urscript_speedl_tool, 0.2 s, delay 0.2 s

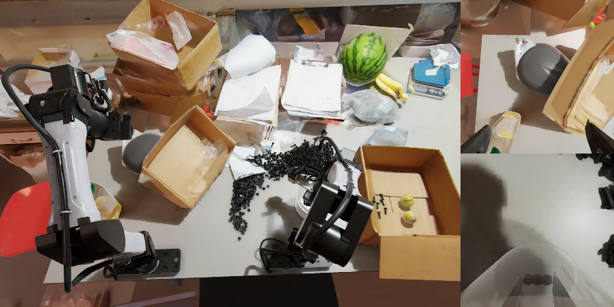R 250 827 359, -18 98 13, 61 1 80, 28. L -328 553 439, -4 88 48, 100 1 6, 92. Camera 865, -2 83 55, 100 2 0

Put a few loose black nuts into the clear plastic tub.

speedl(in_tool([0.002, 0.001, -0.001, -0.01, -0.01, 0.00]), a=5) # right
rq_move(136) # right
speedl(in_tool([0.000, 0.000, 0.000, 0.00, 0.00, 0.00]), a=5) # left
rq_move(0) # left
